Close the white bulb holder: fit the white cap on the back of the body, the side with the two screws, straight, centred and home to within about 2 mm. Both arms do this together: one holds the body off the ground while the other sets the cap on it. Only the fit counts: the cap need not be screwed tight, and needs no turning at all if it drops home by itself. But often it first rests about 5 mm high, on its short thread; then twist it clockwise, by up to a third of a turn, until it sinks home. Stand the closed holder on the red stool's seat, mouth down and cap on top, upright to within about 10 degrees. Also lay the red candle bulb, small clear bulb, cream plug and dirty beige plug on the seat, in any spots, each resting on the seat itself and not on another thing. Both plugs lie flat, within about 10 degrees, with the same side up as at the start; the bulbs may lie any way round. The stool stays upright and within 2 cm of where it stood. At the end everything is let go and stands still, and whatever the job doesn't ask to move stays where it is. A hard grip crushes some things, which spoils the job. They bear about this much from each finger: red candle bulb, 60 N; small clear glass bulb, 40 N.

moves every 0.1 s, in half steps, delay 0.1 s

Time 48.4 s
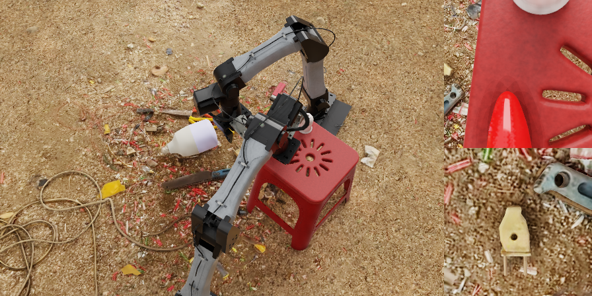C558 R511841472513598482418500442046 L541794433524590537583502444037

R528570491503496492500 L479438482509498493500
R542586493506496489500 L453436492509492493508
R546590490506496489500 L430444504507484493508
R542576491506498491500 L392478528501472496510
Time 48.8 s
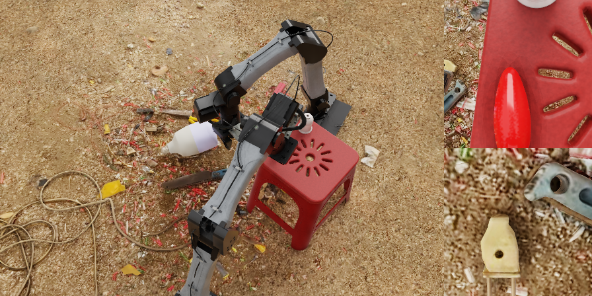C558 R511851470511598481420498441046 L537787430525588539583501445042

R539564495506500489500 L367506544496464497506
R535546500506502491500 L354534546490460500500
R532538501506502491500 L356550546486460500500
R532538501506500491500 L362564545486462502500
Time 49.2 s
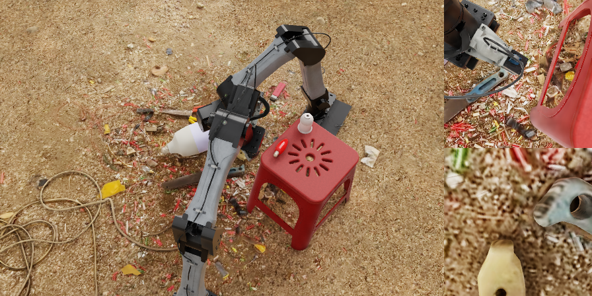C558 R512857469511598482420498440046 L514785436518588544593499464049

R532538501506500491500 L364568546488464500500
R534538502504500490500 L365574542488466500500
R534538502504498490500 L363574539488466500500
R534538502506498489500 L368580538490468500500
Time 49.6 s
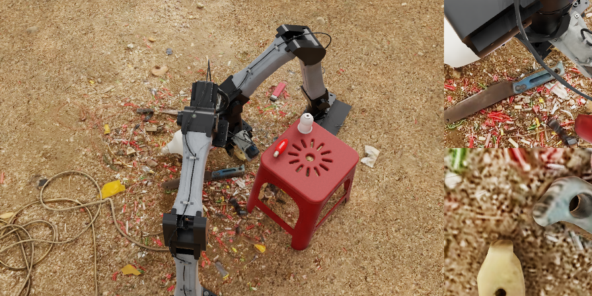C558 R512857469511598482419498441046 L491795444509590543599498485049

R534538502506498489500 L371592541490468500500
R532538501506498489500 L374610539486470500500
R532538501506498489500 L373622541484470499500
R532538501506498489500 L376634540484472499500
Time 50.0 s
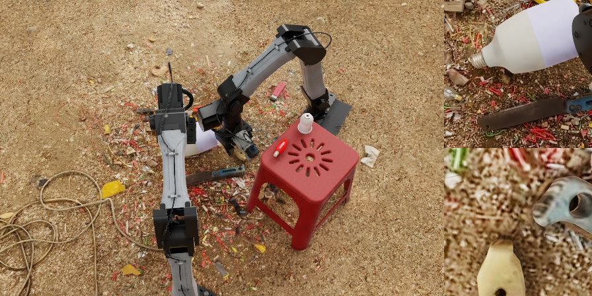C558 R512857469511598482419498441046 L469804451500589545600498504049

R532538501506498489500 L376638538484472501500
R532538501506498489500 L380642534486474502500
R532538501506498489500 L381644532487474502500
R532538501506498489500 L388646525487476502500
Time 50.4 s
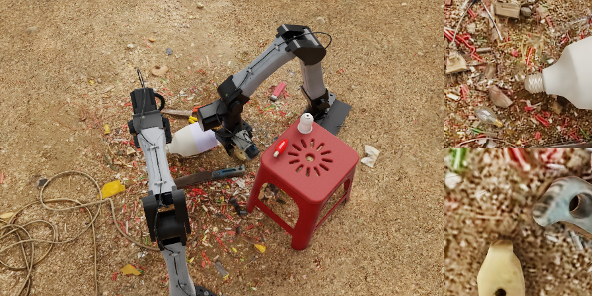C558 R512857469511598482419498441046 L450820459494589545598498519049

R532538501506498489500 L393646522487476502500
R532538501506498489500 L417626512487480502500
R532538501506498489500 L438606504488484500500
R533538499506498489500 L463576494488490500500
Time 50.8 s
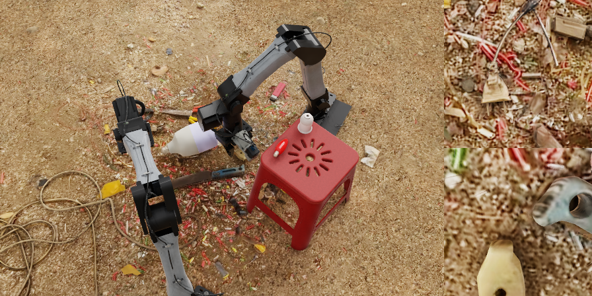C558 R512857469511598482419498441046 L435835465488589544596499528049

R532538501506498489500 L475558490488492500500
R532538501506498489500 L482550489488492498500
R532538501506498489500 L484550489488492498500
R532538501506498489500 L484550489488494498500
R532538501506498489500 L484550489490494498500
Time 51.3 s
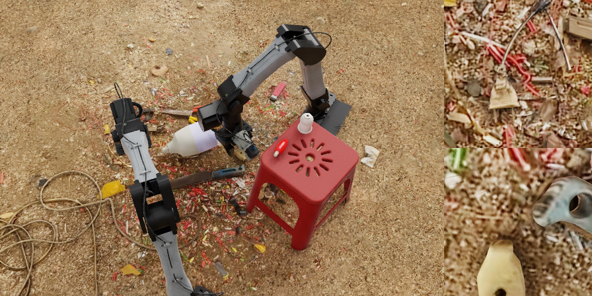C558 R512857469511598482419498441046 L433838465487589544596499529049

R532538501506498489500 L486542489490494498500
R532538501506498489500 L489524492494494501500
R532538501506498489500 L494510497
R532538501506498489500
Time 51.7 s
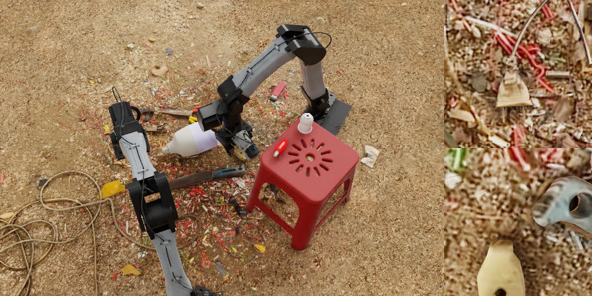C558 R512857469511598482419498441046 L431843464487591540595500532049

R532538501506498489500
R532538501506498489500
R532538501506498489500
R532538501506498489500
R532538501506498489500
R532538501506498489500
R532538501506498489500
R532538501506498489500
R500500500500500500500 L500500500
hold
hold
R503502496
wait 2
R502500498 L497506504
R504496501 L497516508
R512494500503500496507 L491536519500498500494
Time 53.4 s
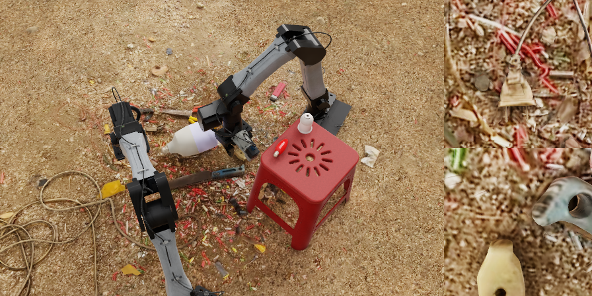C558 R512857469511598482419498441046 L431844464486591539595501533049

R518492501503498494507 L487550528502498500494
R522498500503498492506 L484556532
R524502500504498490500 L482550535
R520510499503500492500 L482532535508496501500
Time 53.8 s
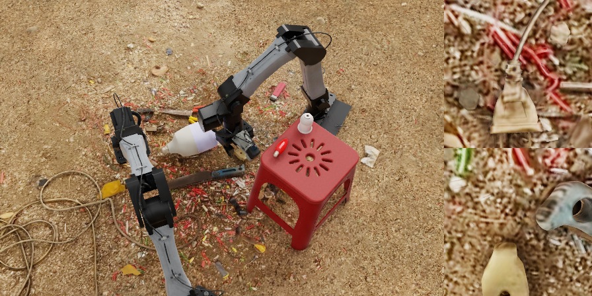C558 R513857468512598482420499440053 L430856466487592536595500533044

R518518499503500494500 L481514537510496504500
R518522499503500494500 L482494533510496504500
R522526500503500494500 L485498526508498503500
R526526504503502492500 L489498518506498501500
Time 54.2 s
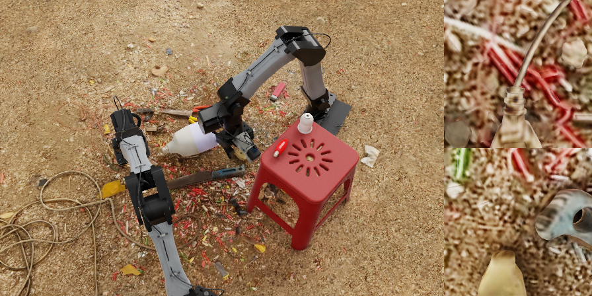C558 R513858467512598482420499439054 L429860469486592537594501533044

R526524504504502490500 L491498515
R523516506504502490500 L492498513
R523514506503502492500 L492498511
R521510506503502492500 L492498511
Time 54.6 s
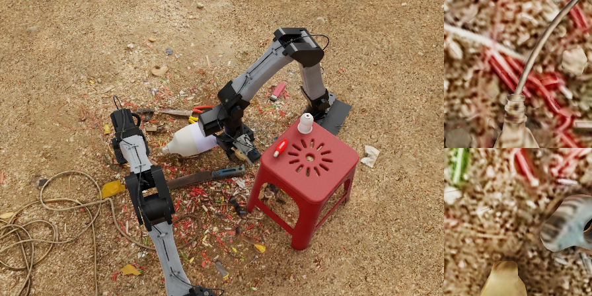C558 R513860467513598482420499439054 L428860470486591538594501534044

R523510506503502492500 L494498509
R523508506503502492500 L495498505
R523508506503502492500 L495498503
R517506505503502494500
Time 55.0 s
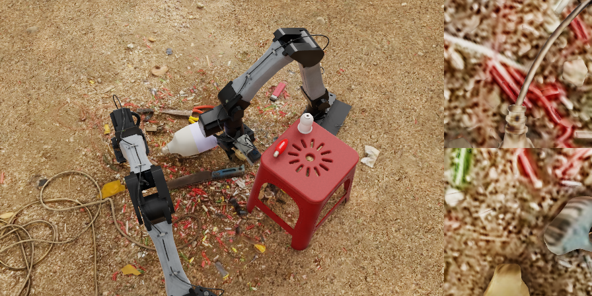C558 R514861467513598483420500440054 L428860471485591539594500534044

R510502502
R506500501
R504500501
R504500501
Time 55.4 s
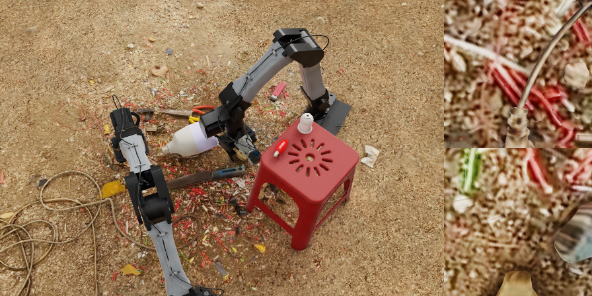C558 R515861468514598483420502440054 L428860472485591539594500534044

R504500501
R504500501
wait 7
R500500502500500500493
R500500502500500500493
R500500502500500500486
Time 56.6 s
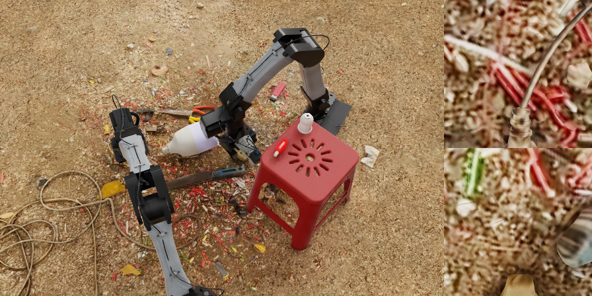C558 R516861467515597483420502440050 L427860472485591539594500534044

R500500502502500500486
R498500502502500500486
R498500502502500500486
R495500503502500500486
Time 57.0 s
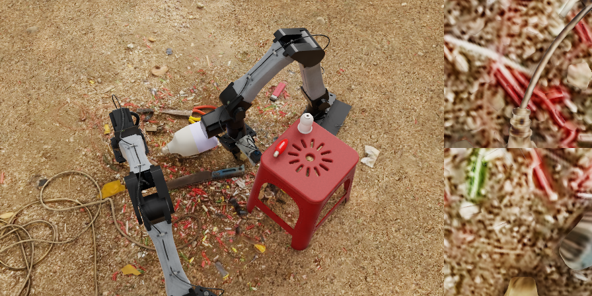C558 R516861467515597483420502440029 L427860472485591539594500534044

R494500501502500502486
R494500501502500502486
R494500501500500502493
R496500501500500502493
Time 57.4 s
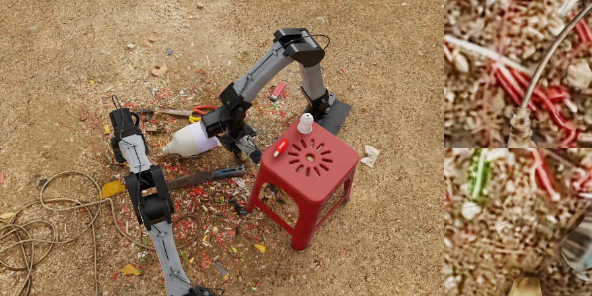C558 R516861467515597483420502440024 L427860472485591539594500534044

R496500501500500502493 L500500500500500500493
R496500501 L500500500500500500493
R496500501 L502500500500500500486
R496500501 L502500500500500500486
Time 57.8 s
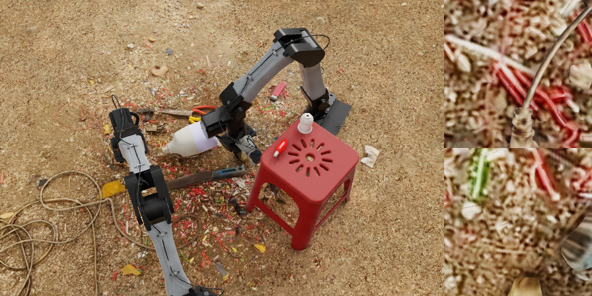C558 R516861467515597483420502440025 L427860471485591539594500535035

L502500500500500500486
L502500500500500500486
R498486500 L502486498500500500493
R498474502 L502474498500500500493
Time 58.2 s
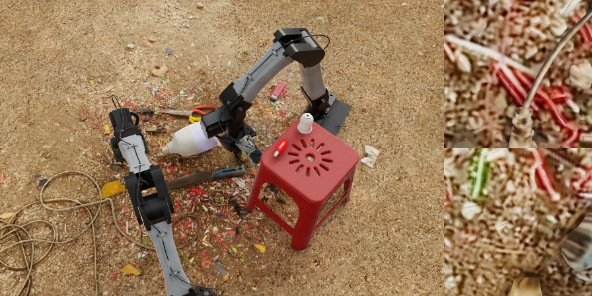C558 R516861467515597483420502440025 L427860471485591539594500535031

R493436503498502502490 L510438491500504500493
R484398499491506505490 L516404491
R465354494479516515490 L536364482506512501490
R455330490468522521490 L552326479512518502490
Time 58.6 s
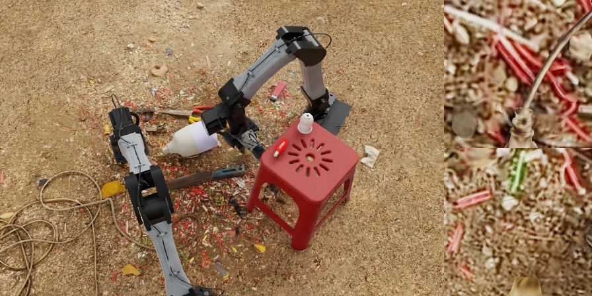C558 R519854470520597487419509441024 L429859467488594532594500535031

R465320480461524524490 L573300478518526503490
R475318467459526523490 L593298477520534501490
R495320446459520525490 L613318471516538499490
R505322434459516525490 L620340464514540498490
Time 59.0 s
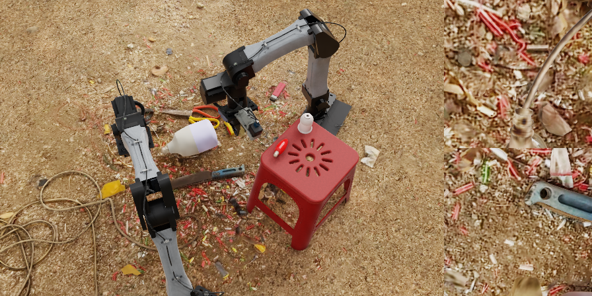C558 R514828470507596473414492450024 L438835460492594533597499526031

R524330419461510526490 L623354458515542496490
R541336405463504524490 L626358453515542496490
R564348401464498520490 L630360451517544497490
R575356403465498516490 L635364448519544497490
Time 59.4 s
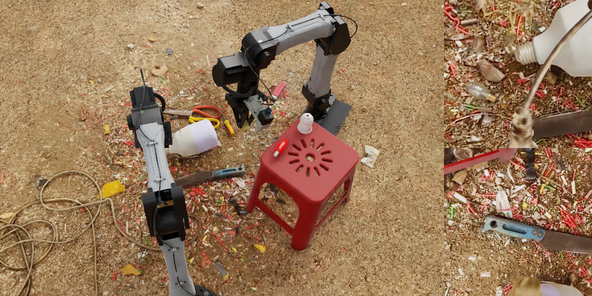C558 R517805458492591459416472454024 L457817453501594534600496508031

R591366408465496512490 L640374443519546497490
R602372414466494508490 L642382439517548497490
R616384429469494503490 L645392436517550497490
R626394440470494499490 L645400436517550495490
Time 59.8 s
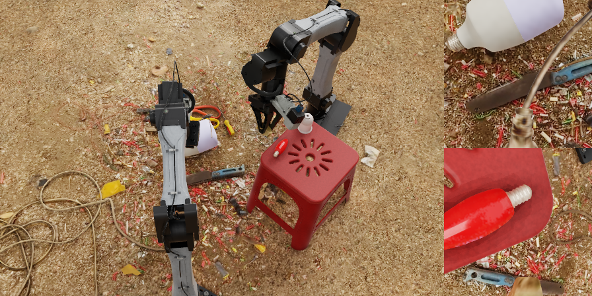C558 R531787441489584446423459452024 L479801445510593535599494486030

R639408459473494493490 L648410430517552495490
R645418472475494490490 L650416430517552495490
R648438499483496483490 L653426427517554497490
R647458521492496478490 L653434427517554497490
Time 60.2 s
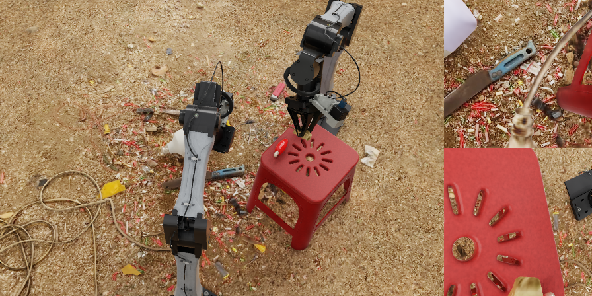C558 R555776432496578438427455448024 L503791436521591535591494460030

R629486551502500476490 L651444426517554497490
R612510568510502475490 L648454430517552497490
R576522566514506480490 L646470432517550497490
R550524553513508484490 L645486436514548500490
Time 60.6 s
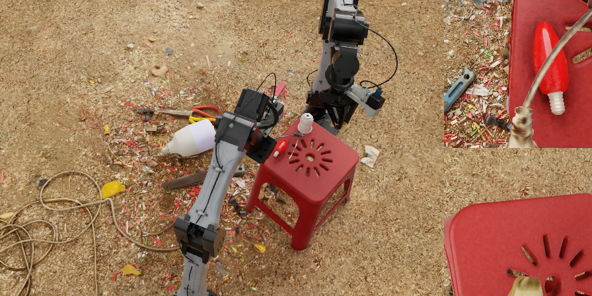C558 R578776439508581441427464441024 L530784426533588534576497435030

R524512528506508489490 L626506451510540504490
R511502516504508490490 L610520464507534505490
R507494509499506494490 L572534484501522508490
R507494507497502493490 L543542495498514510490
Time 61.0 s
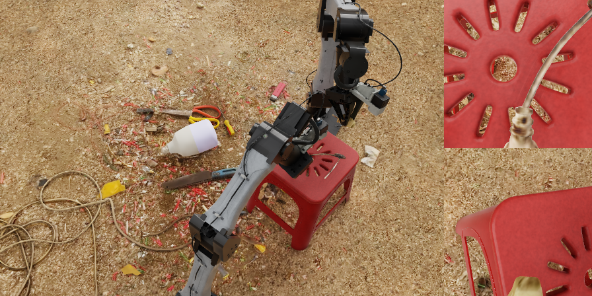C558 R581779444509584446424470442024 L552786417539588528560498420030

R507492507497502495490 L522540502496508510490
R507492507 L512538502496506510490
R507492505 L506532499499506508490
R506494503 L505528495499506506490
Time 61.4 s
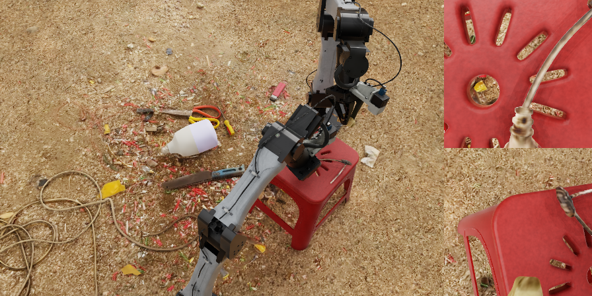C558 R581779444509583445423471443024 L555792419536590525558499419030

R504496501 L502522490499506506490
L500510488499506504490
L500502488502506502515
L500500488502506502515
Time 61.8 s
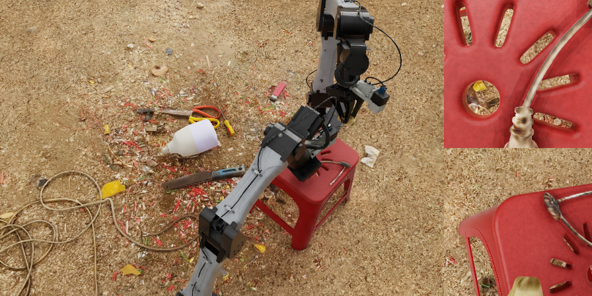C558 R582779445509583445423471443024 L556795419535591524558499419032

L500500488502506502510
L500500488502506502500
L500498490
L499494492
